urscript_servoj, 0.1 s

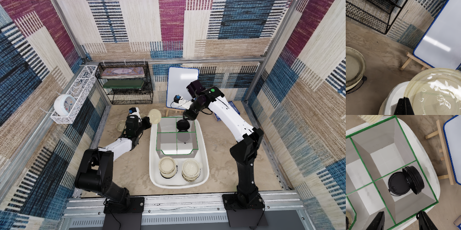R joints 32 117 130 -76 -9 -29, 392 -34 254, 28 37 -89, 88 -47 8, 37. L joints -11 88 45 22 8 -33, 443 199 172, 87 -31 -38, -5 -83 56, 1. Camera -138 43 891, 64 0 -77, -3 -100 -2
servoj([0.5549, 2.0404, 2.2712, -1.3350, -0.1653, -0.5099]) # right
rq_move(154) # right
servoj([-0.1854, 1.5377, 0.7797, 0.3868, 0.1324, -0.5835]) # left
rq_move(251) # left

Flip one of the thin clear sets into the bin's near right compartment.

servoj([0.5314, 1.9854, 2.2783, -1.3249, -0.2570, -0.4226]) # right
rq_move(141) # right
servoj([-0.2869, 1.5158, 0.7537, 0.6336, 0.0675, -0.6339]) # left
rq_move(255) # left
